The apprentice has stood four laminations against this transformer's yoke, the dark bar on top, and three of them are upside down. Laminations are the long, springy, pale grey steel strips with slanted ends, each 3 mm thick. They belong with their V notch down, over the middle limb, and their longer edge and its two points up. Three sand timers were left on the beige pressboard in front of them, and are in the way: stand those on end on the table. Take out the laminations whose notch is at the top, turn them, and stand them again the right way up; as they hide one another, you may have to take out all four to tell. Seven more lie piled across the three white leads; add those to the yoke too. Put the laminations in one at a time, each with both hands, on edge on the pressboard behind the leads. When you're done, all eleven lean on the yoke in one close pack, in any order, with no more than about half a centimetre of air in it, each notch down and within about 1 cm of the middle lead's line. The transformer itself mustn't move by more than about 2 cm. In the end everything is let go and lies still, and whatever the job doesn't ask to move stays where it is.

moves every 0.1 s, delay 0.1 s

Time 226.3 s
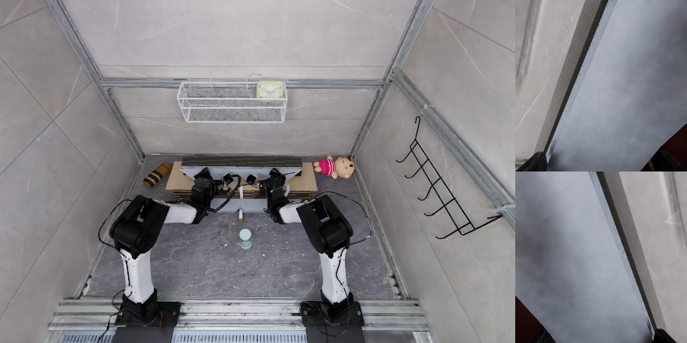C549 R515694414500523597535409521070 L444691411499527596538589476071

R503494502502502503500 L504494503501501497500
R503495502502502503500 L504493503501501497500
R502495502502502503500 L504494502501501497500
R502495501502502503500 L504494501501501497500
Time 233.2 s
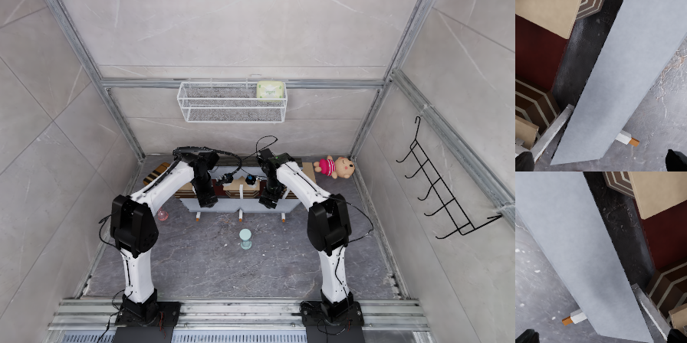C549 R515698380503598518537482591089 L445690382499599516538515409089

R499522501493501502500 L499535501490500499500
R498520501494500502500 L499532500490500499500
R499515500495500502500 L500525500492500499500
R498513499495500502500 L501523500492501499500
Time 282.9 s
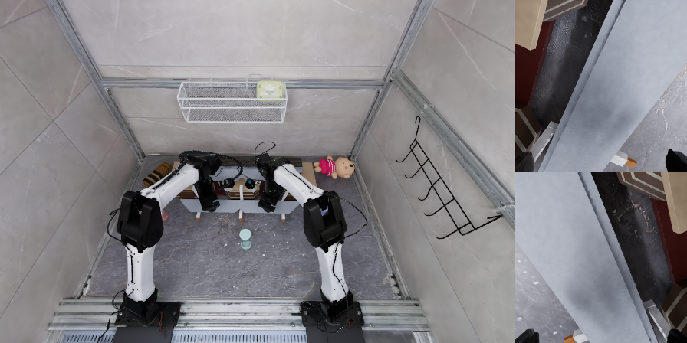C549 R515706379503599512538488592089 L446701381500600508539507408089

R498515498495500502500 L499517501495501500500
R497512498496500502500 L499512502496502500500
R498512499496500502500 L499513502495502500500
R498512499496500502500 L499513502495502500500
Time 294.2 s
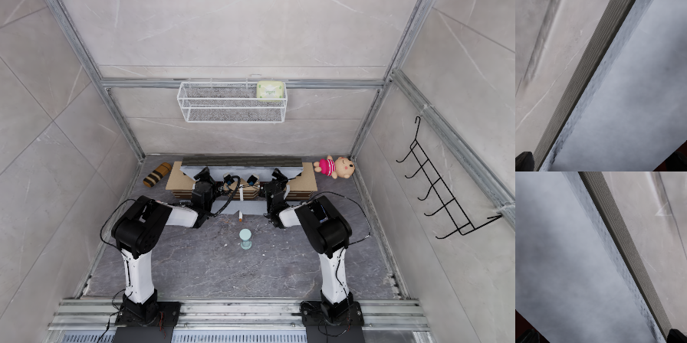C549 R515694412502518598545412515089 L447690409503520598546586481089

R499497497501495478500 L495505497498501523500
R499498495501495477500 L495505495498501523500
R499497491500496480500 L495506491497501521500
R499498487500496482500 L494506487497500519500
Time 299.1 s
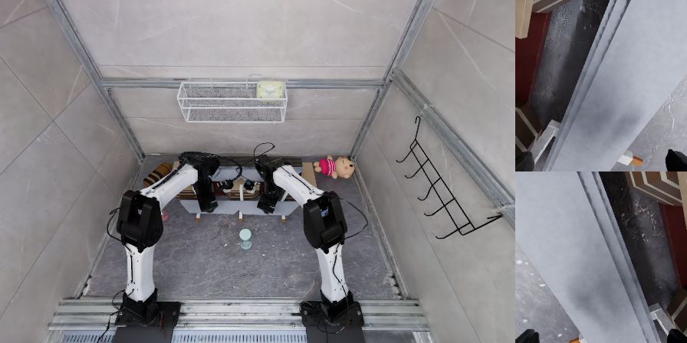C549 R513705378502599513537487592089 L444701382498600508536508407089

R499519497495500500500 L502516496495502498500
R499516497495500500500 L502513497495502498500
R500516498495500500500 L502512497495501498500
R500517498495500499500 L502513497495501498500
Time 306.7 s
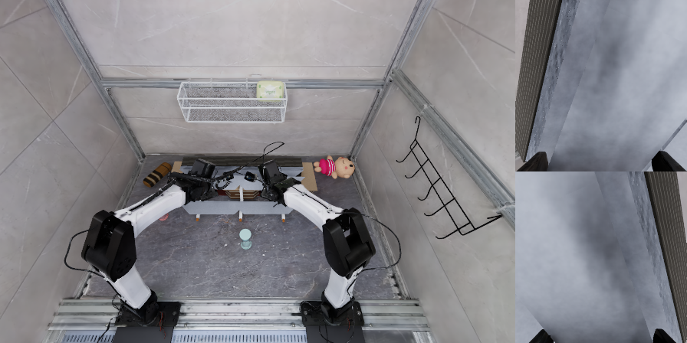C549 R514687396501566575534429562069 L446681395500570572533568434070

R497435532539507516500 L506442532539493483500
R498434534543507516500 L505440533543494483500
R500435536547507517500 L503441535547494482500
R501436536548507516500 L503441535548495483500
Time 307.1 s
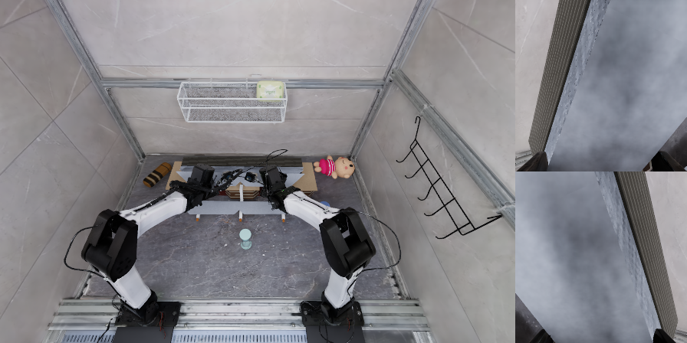C549 R514688401500552586534419548069 L446683399501556583534578447070

R501437535548506515500 L504442534548495484500
R501445529544505513500 L503450528544496485500
R502450522540504511500 L502455520540497487500
R501455514531504509500 L500460512531498489500
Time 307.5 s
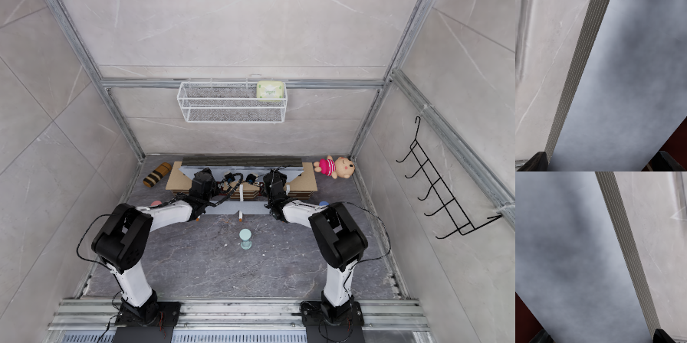C549 R515690408500530595533410529069 L446686406500535594534588467070

R501461508523504507500 L500465507523498491500
R502468504517504507500 L501472503518499492500
R502477502514504506500 L501481501515499493500
R502479502513504506500 L501483501513498493500
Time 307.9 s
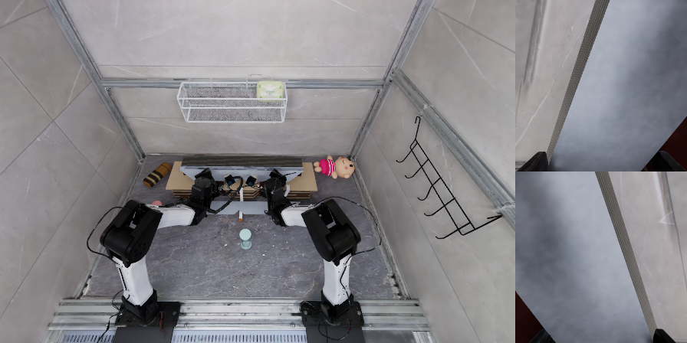C549 R515692409500524597533408523069 L446688406501529596534590472070

R502480502513504506500 L500484500512498493500
R502478503513504506500 L500482501512498493500
R502482502511504506500 L499484500512498494500
R502484502510504506500 L500486500511499494500
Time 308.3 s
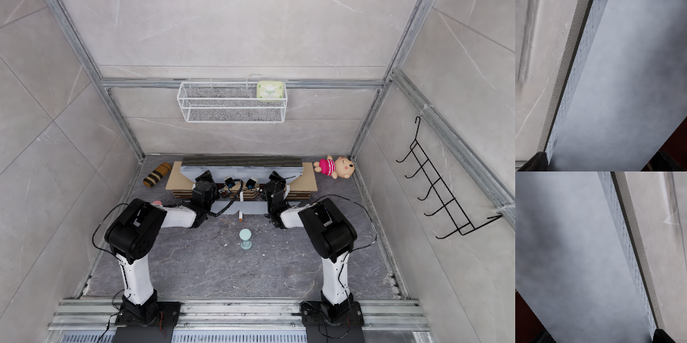C549 R515694409499522597531408521069 L446691406501528596534590473070

R503485503508504506507 L499487502509499495500
R503487505507504506500 L499489504508499495500
R503489506506504505500 L500490505507499495500
R503491507506503504500 L501492505506499496500
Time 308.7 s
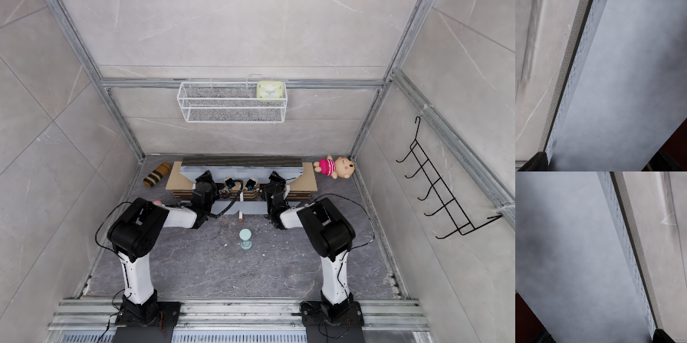C549 R515694409500521598532407520069 L446691407501526597534591476070

R503493508505503504500 L501495506505499497500
R503494508504503504500 L501495505504499497500
R502494507504503504500 L501495504504500497500
R502494505503503504500 L501495502504500497500
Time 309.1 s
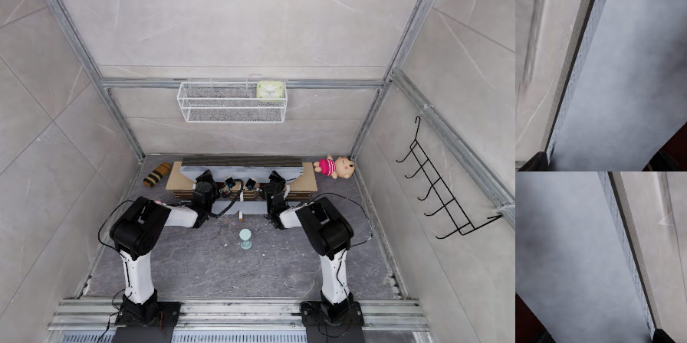C549 R515694410500519598532407518069 L446691408500525597534591477069

R502494504503503504500 L501495501504500497500
R503494504503503504500 L501495501504500497500
R503494504503503504500 L501495501504500496500
R503494504503503504500 L501495501503500496500
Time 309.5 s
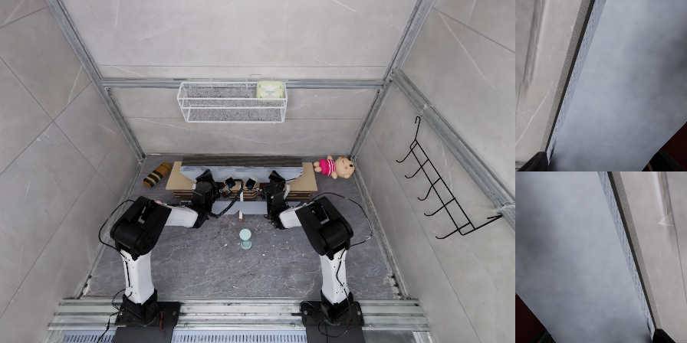C549 R515694410500519598532407518069 L446691408500524597533591477069

R503494504503503504500 L501495500503500497500
R503494504503503504500 L501495500503500497500
R503494504503503504500 L501495500503500497500
R503494504503503504521 L501495500503500497521
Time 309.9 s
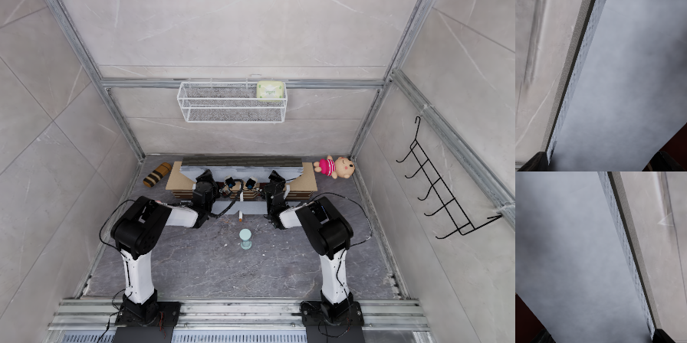C549 R515694411500519598532407518069 L446691408500524597533592478069

R503494504503503503521 L501495500503500497521
R504491505504502500512 L500495498503500502512
R505485505505502496500 L499491497503501507500
R504485502505501494500 L499492494502501509500
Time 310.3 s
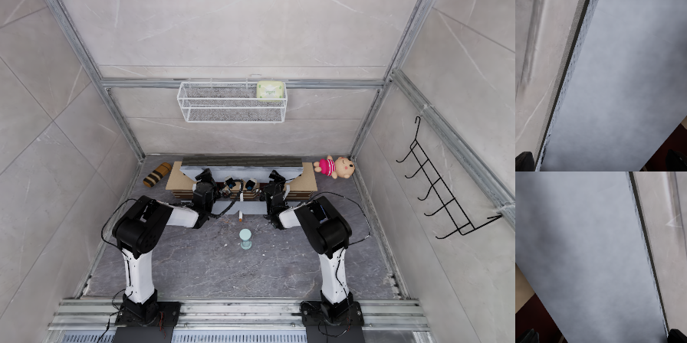C549 R514696410499521598530407520089 L447692408501523597534591478089

R503485499505501493500 L498494492502501510500
R503484496505501495500 L498492489502500508500
R504484493505502496500 L498489488502500506500
R505484489503501495500 L498485487501500506500
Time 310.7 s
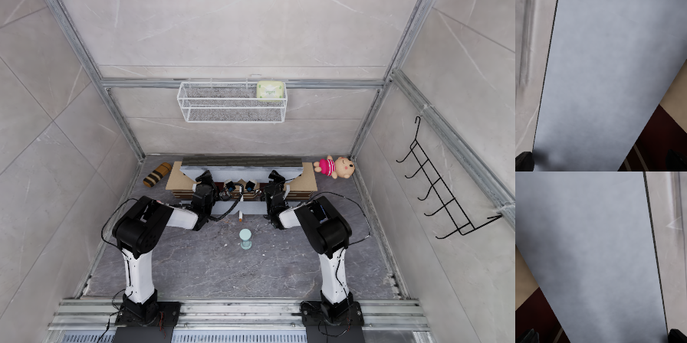C549 R515697410500521598525405521089 L446695407501526597528593475089

R506484486500501493500 L498480486500500507500
R507486482492502493500 L496478484493499508500
R509487481486504493500 L494482482486498508500
R509489479481505496500 L493488480479497506500
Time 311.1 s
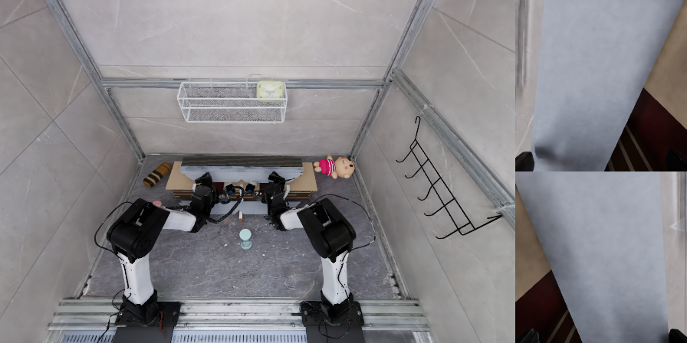C549 R515696407500527596519405526089 L446693403501530595523593470089

R509490480478507499500 L494493480475496503500
R509492480476508501500 L495497479473495501500
R509494478475508502500 L495501475471495500500
R509496476475508503500 L495503471470495500500
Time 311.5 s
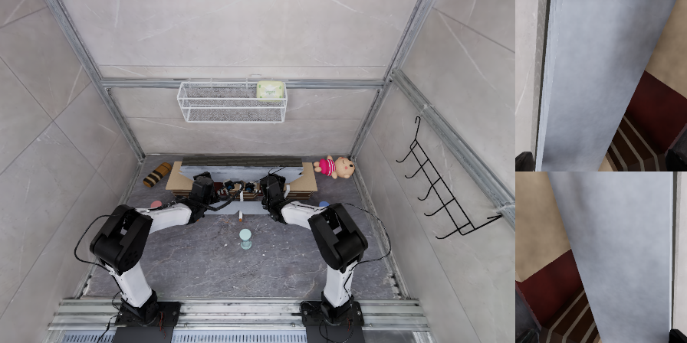C549 R516696401504548588518413547089 L444691400497550587524585452089

R509498474474508504500 L495503469470495499500
R508500472473507503500 L496501468470496499500
R508502470472507503500 L496499467470496499500
R507503469471506503500 L495501467470496499500
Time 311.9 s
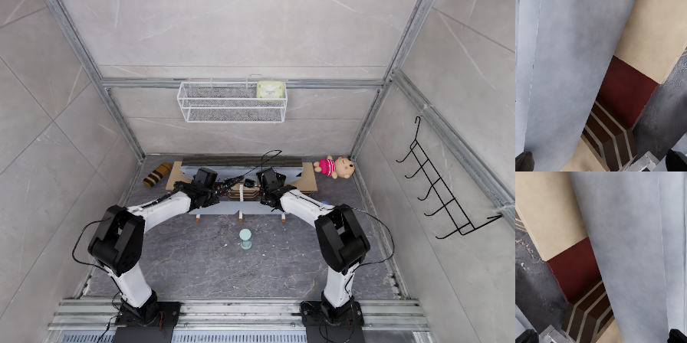C549 R516696394507572570524431568089 L445690395496573568529566431089

R505501473473507503500 L494506466469496499500
R503494479476507505500 L493512464467496500500
R500489483480506506500 L492512464468497501500
R500487489486505505500 L491508469474497501500
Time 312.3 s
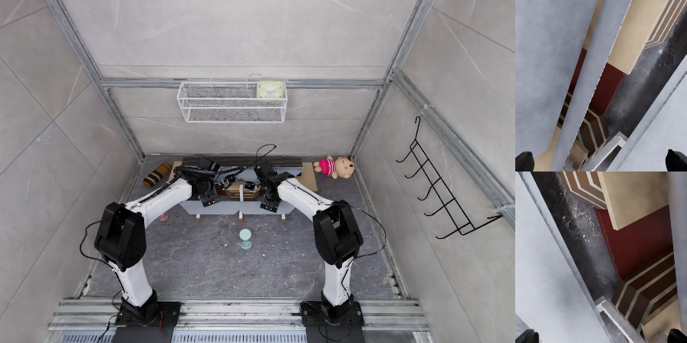C549 R516700384508590543530457585089 L446691390497588548534546418089

R499487492489504505500 L492505471478498500500
R497486495491503505500 L494503473480498500500
R496485498493503506500 L495501477481499500500
R494485501495503506500 L498499481483499499500
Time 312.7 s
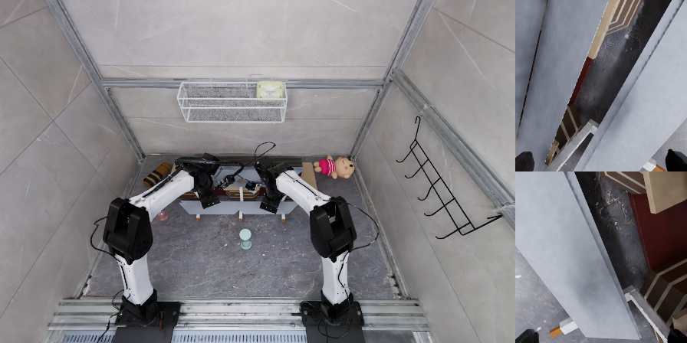C549 R516700379507596526534473590089 L446692386498595531538530412089

R492485503496502507500 L499498482485500499500
R491485506499501506500 L498498483488500499500
R493485508502501505500 L497498484490501500500
R496485509505501504500 L496499485492501501500
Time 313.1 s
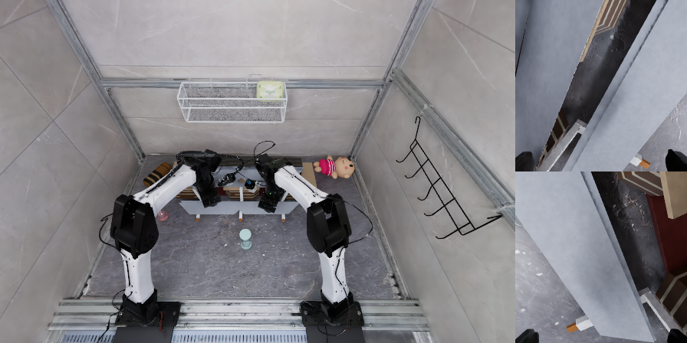C549 R514700377504598518537482591089 L448692384501597523539521410089

R497485511506500503500 L495498488494501502500
R497485513507500503500 L495497490496501502500
R497485514508500503500 L495497491496501502500
R497486513507500503500 L495497493497501502500
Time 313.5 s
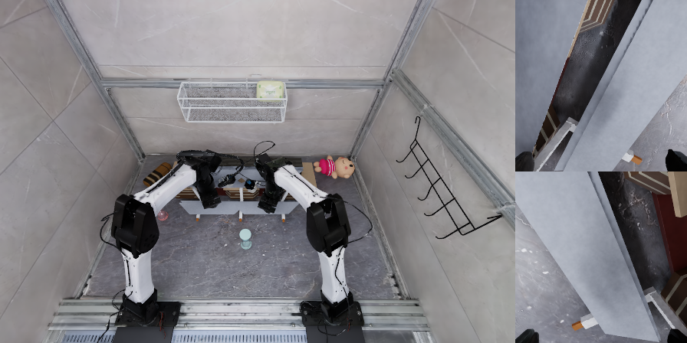C549 R514700377504598517537483591089 L447693383501598520539518410089

R498489510506500502500 L496497496
R498490507505499502500 L497498498
R499492505504499501500 L499498500
R500493502
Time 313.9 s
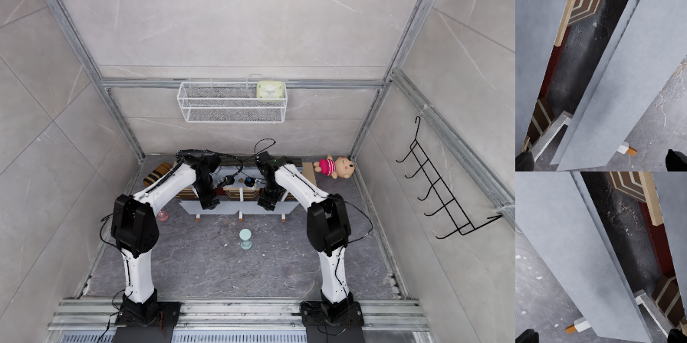C549 R514698379502598520538480590089 L446692381500599517539516409089

R501494501 L500498501
R501494500
R501496499
hold
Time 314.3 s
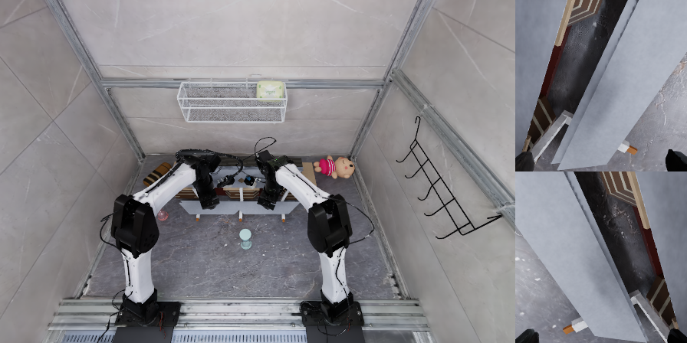C549 R513697380501597522538479590089 L446692381500599517539516409089

hold
R501502499
R501502499
R501502499
R501502499
R500502499
R501502499
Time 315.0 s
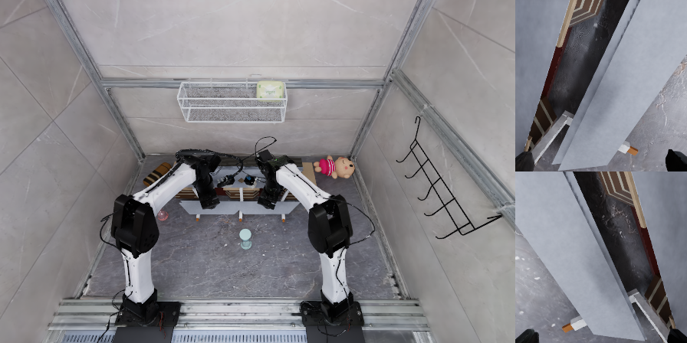C549 R513696380501597523537478590089 L447692382500598517539516409089

R501502499
R500502499
R500502499
R500502499
R500502499
R501502499
R497499499507499501492 L504496500508502499492
R493497499514497501492 L507494501516503499492
R493492501521495500484 L505490502521505501484
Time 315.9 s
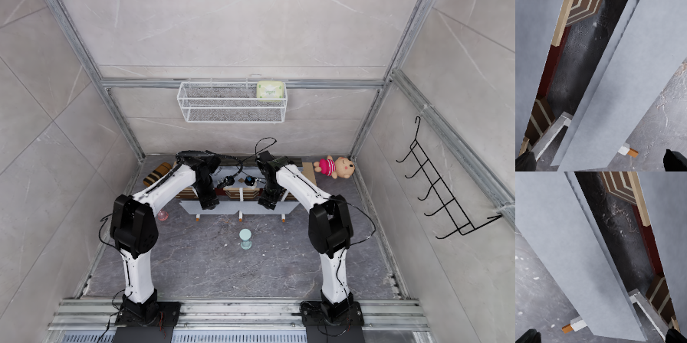C549 R515699378503597524537477590082 L445694380499598520538518409082

R490483508526493499484 L508482509526507502484
R490480514528492498484 L508479514528508503484
R493482516528493497484 L505481515528507504484
R494484515528493496484 L504482515527507504484
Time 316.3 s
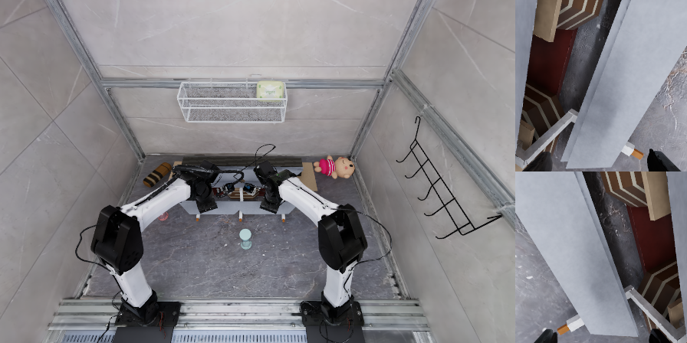C549 R514696377503590544528457586057 L446692378498592540530539413057

R494483514528493496484 L504481516527507505484
R493480515529492497484 L505479516528507504484
R493477516530493497484 L505478516529507504484
R493476516530493497484 L505477515529507504484
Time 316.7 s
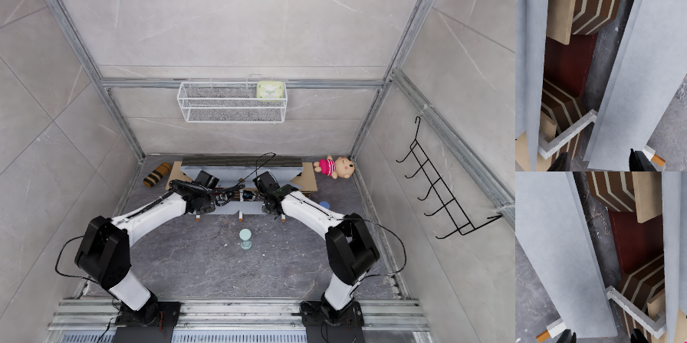C549 R515695378504578562518438576033 L446691378497581559520558421033

R492475515530493497484 L506475515530507504484
R493475515530493498484 L506474516530507504484
R494474515530493498487 L506473516529507503487
R493477517528494499490 L506476518528506502490
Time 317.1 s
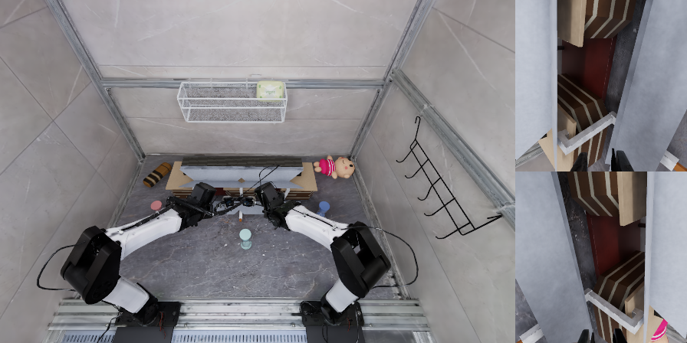C549 R516694379503563578507422562009 L445690378498566575509575434008

R492480518526495500493 L506479519526505501493
R492487520524496501500 L507487521523504501500
R492493521521497502500 L507492522521504500500
R493497519516498502500 L507495521517503499500
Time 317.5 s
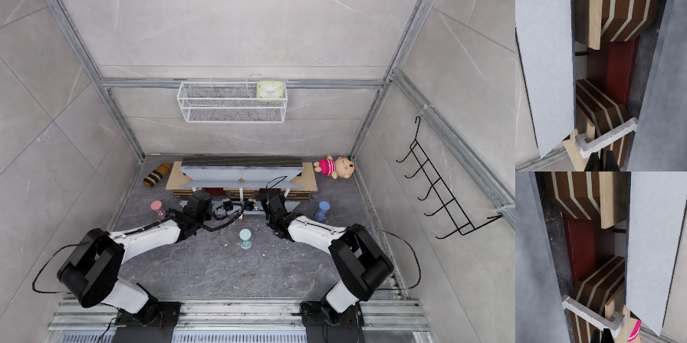C549 R516693382500549587501413549000 L445690380500553585503584447000

R495499517513499501500 L504499518513501500500
R498497515512500500500 L502497516511501500500
R500498514510500500500 L500497515510500500500
R501501512509501499500 L498500513509499501500
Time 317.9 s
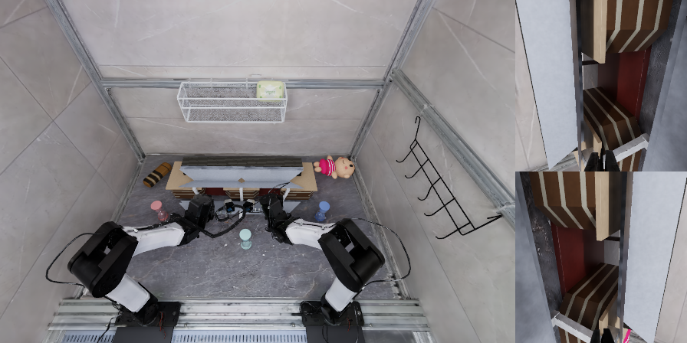C549 R514695386498541591498409541000 L447691383502545589499589455000

R501502510508501499500 L498502512507499501500
R501502509507501499500 L498502512507499501500
R501503509507501499500 L497502511507499501500
R501500508506501500500 L498500509506499501500
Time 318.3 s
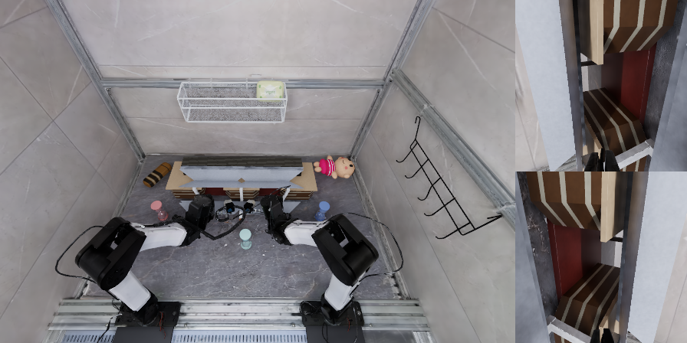C549 R515697388499537593495407537000 L446693385502542591497591458000

R501499506505501500500 L499499507505499500500
R500497505504501501500 L499496507504499499500
R500497504504501502500 L499497506503498499500
R500498504503501502500 L499499505503498499500
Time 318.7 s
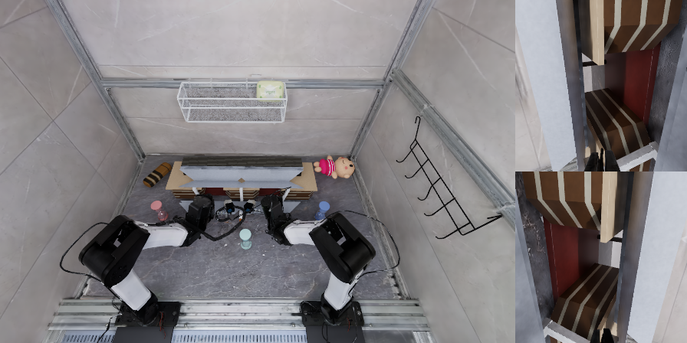C549 R515697389499536593494407535000 L446693386502540592495592461000

R500499504503501502500 L499499505502498499500
R501500503503501501500 L499499504
L500498503
L500497503
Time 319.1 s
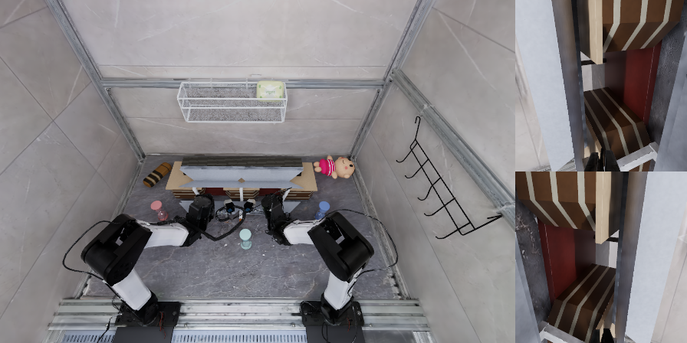C549 R515697390500533594495406533000 L446694387500539592496592461000

L501498502
L501498502
L501498502
L501498502
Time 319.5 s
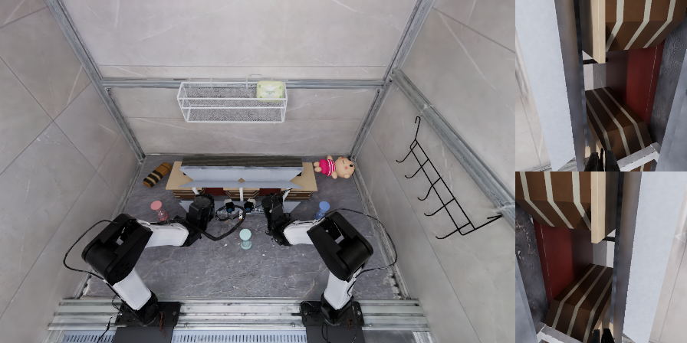C549 R515697390500532595495405532000 L446694387500538592496592462000

L501498501
hold
hold
hold
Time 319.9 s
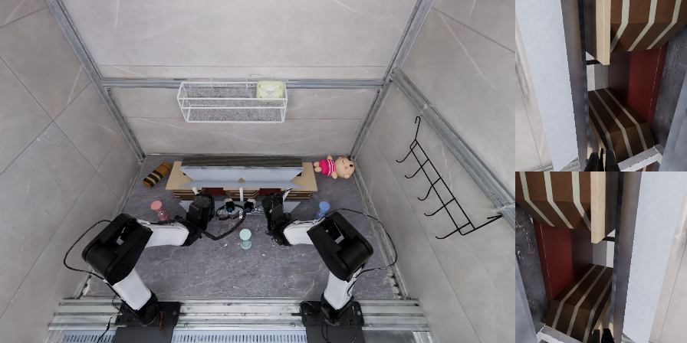C549 R515697390500532595495405532000 L446693387500538593497593462000

R500502506 L500501506
R499504512 L500503512501500499500
R499503517 L500505517
R495498521 L501506517500502500500
R492491523502498503500 L502502517
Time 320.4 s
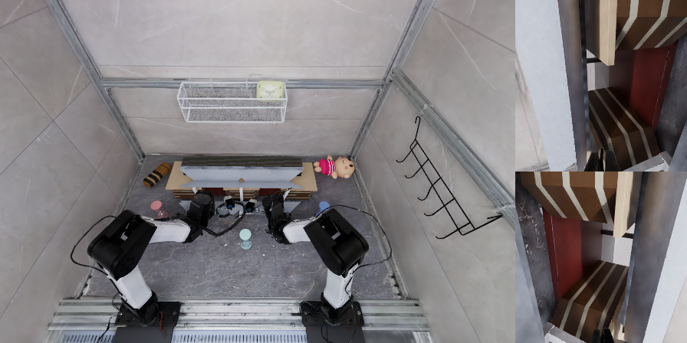C549 R518701393503535594493407535000 L445695392498538593498593462000

R491490523502497503500 L504499517499503501500
R492487520501497502500 L504496515499503501500
R492486517500497501500 L504495513497503502500
R493484515499497501500 L503495509496503503500
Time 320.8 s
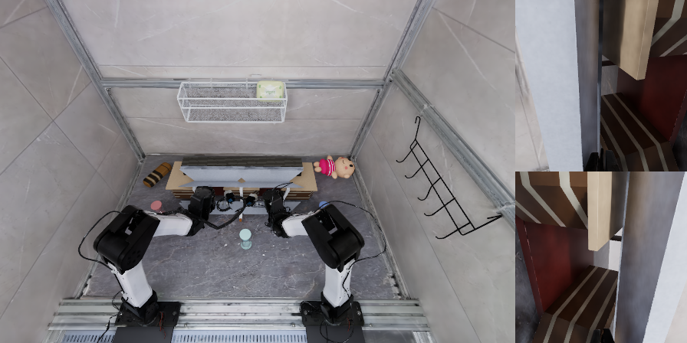C549 R517699399503533594495406533000 L445692398498536593499593464000

R493483514499497501500 L503495509496503503500
R494484515 L502494510497503502500
R493484516 L502494511498503502500
R493486517 L502496512498503502500
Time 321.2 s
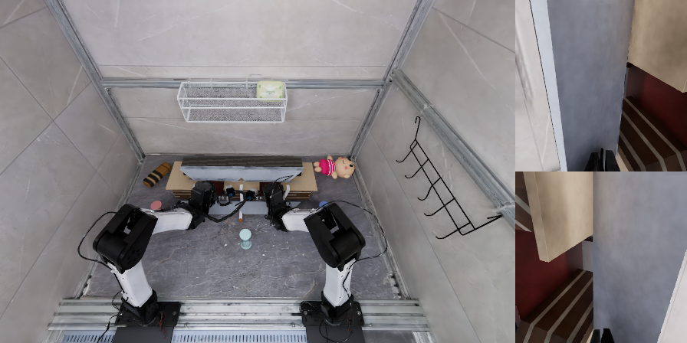C549 R517695403502534594495406534000 L445689402498537593499593463000

R493490515 L503500512498503502500
R493495513 L503504509498503502500
R494498508 L503507505497503503500
R493497509500497501500 L503507504497503503500
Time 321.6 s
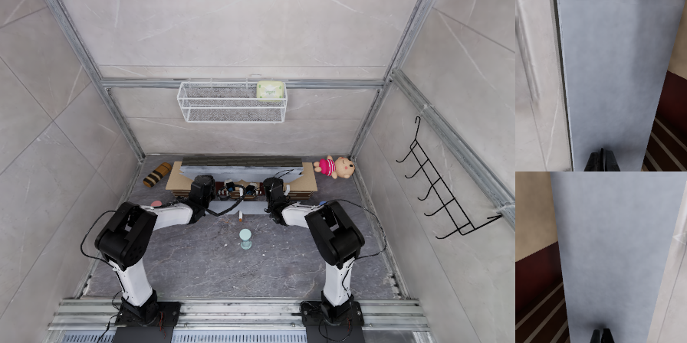C549 R517693407503534594495406534000 L445687406499536593500593464000

R493495510 L503506505498503502500
R493494512 L503505507498503502500
R493492513502498502500 L503506507498502502500
R493491511502498502500 L503505505498502502500
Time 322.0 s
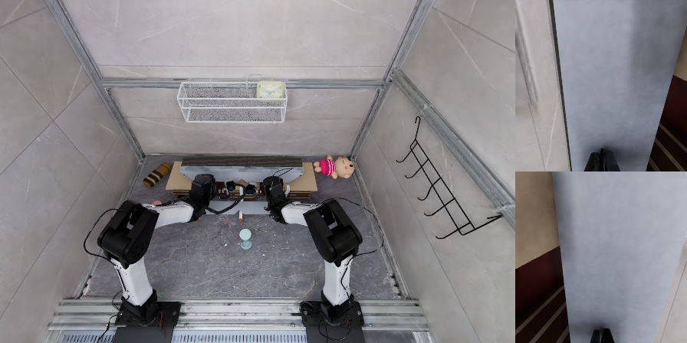C549 R517694409502534594495406534000 L445687408499536593499593464000

R493492508501498502500 L503505502498503502500
R493492506501498502500 L502506500498503502500
R493492505501498502500 L502506499498503502500
R494493504 L503506499498502502500
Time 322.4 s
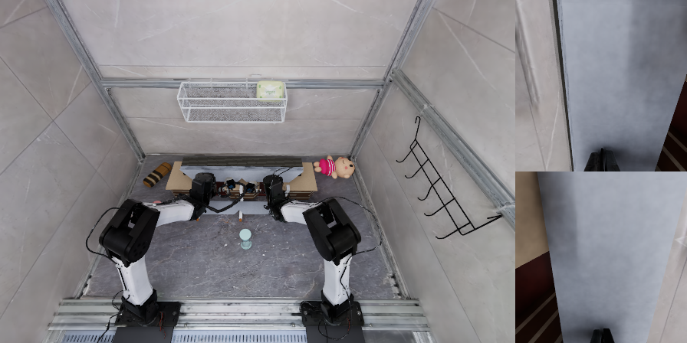C549 R517694410503534594495406534000 L445687409499536593499593464000

R494493504 L503506499498502502500
R495494503 L503506499498502502500
R496497502 L502504499
L502502499
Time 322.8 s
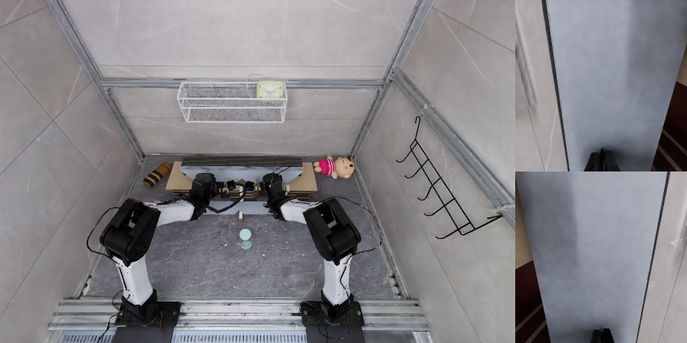C549 R516692411501533595496406533000 L445688409499537593498593463000

L501501499
hold
hold
hold
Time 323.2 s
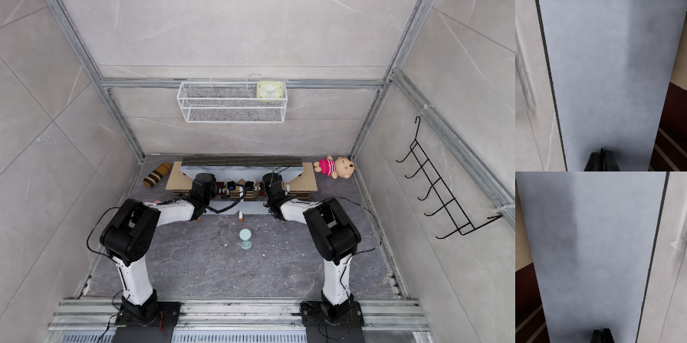C549 R515692411500533594495406533000 L446688409500538593497593462000

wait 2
R501498489496500499540 L499497489496500500540
R503496478492501499540 L498495478492499501540
R505493470489502499540 L496492471489498499540
R505486466488503501540 L496485467489497497540
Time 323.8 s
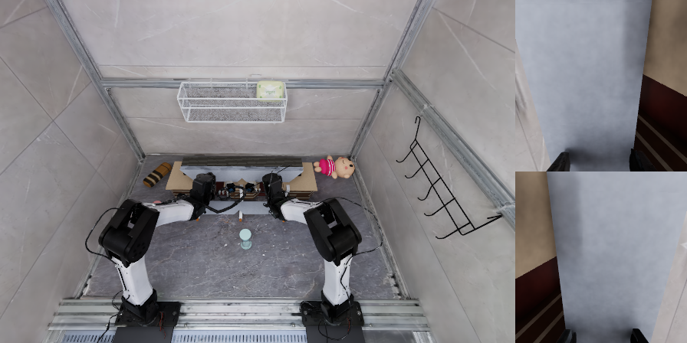C549 R516693408501540592494409540047 L445690405499545589495589455047

R506490467486505502540 L496491467486495496540
R509500469482507502523 L494501469481493496523
R509505474478509503507 L494507473478490495507
R508504475477511504500 L495505476477489494500
